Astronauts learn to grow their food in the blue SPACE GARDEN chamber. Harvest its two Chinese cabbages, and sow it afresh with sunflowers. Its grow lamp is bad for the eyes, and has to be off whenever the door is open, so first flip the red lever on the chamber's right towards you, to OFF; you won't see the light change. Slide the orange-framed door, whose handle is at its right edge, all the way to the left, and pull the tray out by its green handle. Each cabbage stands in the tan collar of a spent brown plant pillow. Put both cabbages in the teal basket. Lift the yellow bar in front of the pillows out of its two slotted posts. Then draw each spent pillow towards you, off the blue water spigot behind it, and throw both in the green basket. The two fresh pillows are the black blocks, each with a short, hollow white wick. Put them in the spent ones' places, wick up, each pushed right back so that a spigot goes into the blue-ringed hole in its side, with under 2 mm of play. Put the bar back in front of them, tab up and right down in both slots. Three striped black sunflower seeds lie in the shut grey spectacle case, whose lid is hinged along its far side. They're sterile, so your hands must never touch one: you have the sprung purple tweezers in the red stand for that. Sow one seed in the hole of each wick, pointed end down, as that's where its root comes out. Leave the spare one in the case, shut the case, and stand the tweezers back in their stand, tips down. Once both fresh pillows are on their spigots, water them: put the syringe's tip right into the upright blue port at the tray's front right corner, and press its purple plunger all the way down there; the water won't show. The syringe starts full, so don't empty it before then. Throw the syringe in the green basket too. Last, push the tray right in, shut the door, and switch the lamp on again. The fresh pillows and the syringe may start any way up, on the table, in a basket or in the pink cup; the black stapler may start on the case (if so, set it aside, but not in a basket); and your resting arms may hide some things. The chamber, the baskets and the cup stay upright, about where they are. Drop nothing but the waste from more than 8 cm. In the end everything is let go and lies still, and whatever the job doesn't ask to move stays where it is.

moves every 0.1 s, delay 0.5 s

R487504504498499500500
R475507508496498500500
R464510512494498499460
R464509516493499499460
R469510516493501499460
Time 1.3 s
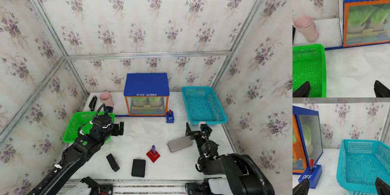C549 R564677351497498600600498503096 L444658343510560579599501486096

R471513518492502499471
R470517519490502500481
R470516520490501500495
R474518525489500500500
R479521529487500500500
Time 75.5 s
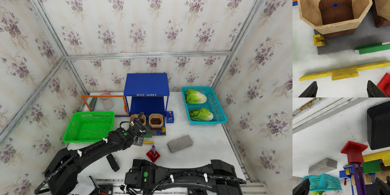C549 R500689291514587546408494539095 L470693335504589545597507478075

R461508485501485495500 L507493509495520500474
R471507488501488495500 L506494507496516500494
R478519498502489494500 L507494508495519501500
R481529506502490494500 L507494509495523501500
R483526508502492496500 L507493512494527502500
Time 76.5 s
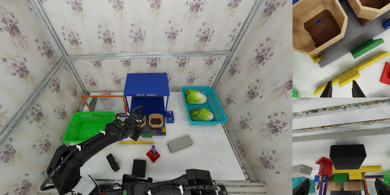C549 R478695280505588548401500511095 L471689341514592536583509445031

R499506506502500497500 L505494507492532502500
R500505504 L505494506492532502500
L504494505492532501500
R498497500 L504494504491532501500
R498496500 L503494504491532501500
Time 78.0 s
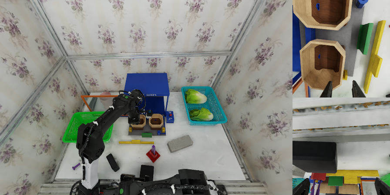C549 R475699282506587549400502508095 L474684356517598506506505400031

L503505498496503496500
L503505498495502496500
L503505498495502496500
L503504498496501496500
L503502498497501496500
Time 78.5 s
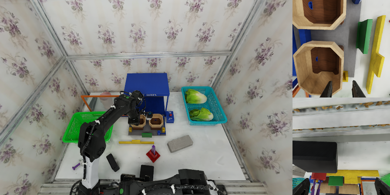C549 R475699282506587549400502508095 L473687356516599504500504400031

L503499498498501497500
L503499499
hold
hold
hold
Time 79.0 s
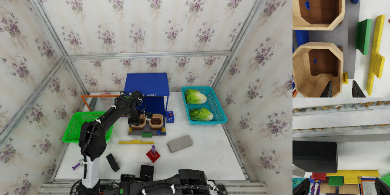C549 R475699282506587549400502508095 L474688356517598501499501400031

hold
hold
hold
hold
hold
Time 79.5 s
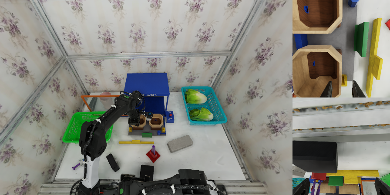C549 R475699282506587549400502508095 L474688356520598499498500400031

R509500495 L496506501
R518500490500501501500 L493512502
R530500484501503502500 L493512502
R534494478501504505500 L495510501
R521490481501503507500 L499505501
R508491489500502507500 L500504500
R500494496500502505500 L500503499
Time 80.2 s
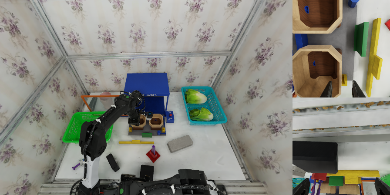C549 R477700282508587549400504509095 L474688356520598499498500400031

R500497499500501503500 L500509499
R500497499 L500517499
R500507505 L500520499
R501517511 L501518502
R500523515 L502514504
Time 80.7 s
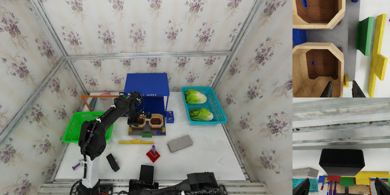C549 R486700276508586550401503511095 L473691357520598499498500400031

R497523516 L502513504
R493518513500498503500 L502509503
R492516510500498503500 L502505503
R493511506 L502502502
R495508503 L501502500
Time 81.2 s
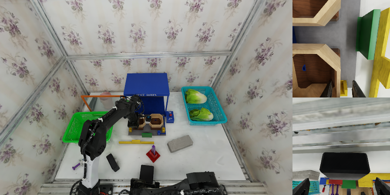C549 R488703278509586550401503513095 L472698355519598498498498400031

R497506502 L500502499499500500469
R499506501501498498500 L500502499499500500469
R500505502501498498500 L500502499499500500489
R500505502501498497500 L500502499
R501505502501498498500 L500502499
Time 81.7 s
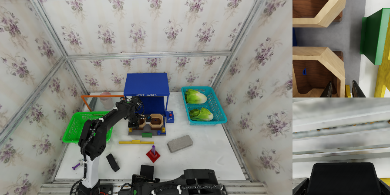C549 R488709282507587550401499515095 L473700357520598500498500400031

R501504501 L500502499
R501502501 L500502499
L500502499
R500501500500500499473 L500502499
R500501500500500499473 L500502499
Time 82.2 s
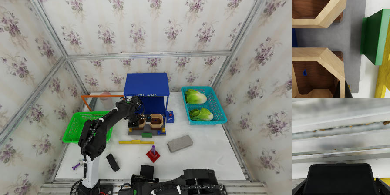C549 R487709282506587550401499513095 L473700357520598500498501400004

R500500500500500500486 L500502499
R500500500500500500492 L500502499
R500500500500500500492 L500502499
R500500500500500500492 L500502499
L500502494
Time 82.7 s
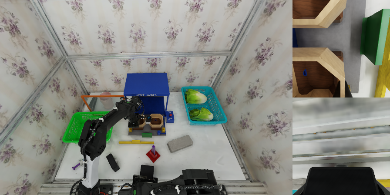C549 R487710283506586550401500512079 L473700357520598500498501400004

L500502489
R500492500 L499502483
R500483500 L499502479
R500474500 L497502481
R499466500 L497502481496500502496
R499470500 L497502481495500503496
R500476500 L497502481495500503496
R501481500 L497493482495500503496
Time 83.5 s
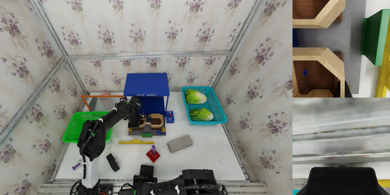C549 R487710283506586550401500512076 L473700356522598502498503400004

R500482500 L497485484495500503496
R499482500500500503490 L497475485495500503496
R498482500500500504490 L497468485495500503496
R498484500500500504490 L497467486496500503496
R498490500 L498464494
